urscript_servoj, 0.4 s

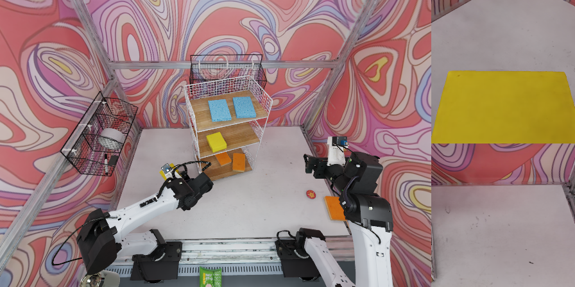R joints -9 40 66 -49 -7 -3, 236 -319 357, 91 -3 -41, -3 -100 0, 91. L joints -50 70 49 -57 -62 -86, 250 238 194, 73 50 -46, 62 -77 14, 59. Camera -132 57 884, 64 -1 -77, -1 -100 0
servoj([-0.1555, 0.7059, 1.1433, -0.8612, -0.1178, -0.0526]) # right
rq_move(2) # right
servoj([-0.8677, 1.2246, 0.8589, -1.0029, -1.0791, -1.5015]) # left
rq_move(91) # left

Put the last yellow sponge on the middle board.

servoj([-0.1562, 0.7053, 1.1423, -0.8612, -0.1193, -0.0543]) # right
rq_move(0) # right
servoj([-1.1092, 1.2729, 0.9794, -1.2445, -1.1395, -1.6735]) # left
rq_move(203) # left
